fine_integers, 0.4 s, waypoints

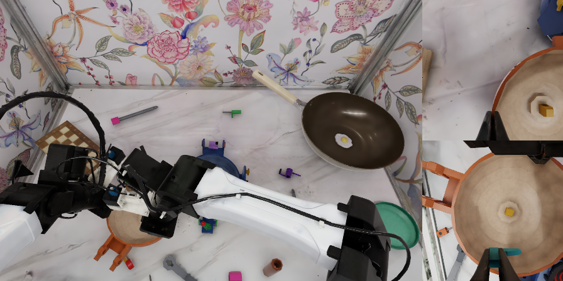R 190 128 127, 3 37 -93, 99 -15 -3, 12. L 267 240 97, 43 -24 -87, -47 -88 2, 4. Camera 8 8 696, 58 -1 -81, 0 -100 1
19044,12757,12726,-21676,-18487,-3837,1163,26654,24010,9681,28316,-6934,7333,430

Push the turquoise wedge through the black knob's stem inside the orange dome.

19324,12755,13824,-21537,-18421,-4269,0,24767,24545,9420,29463,-3299,7925,0
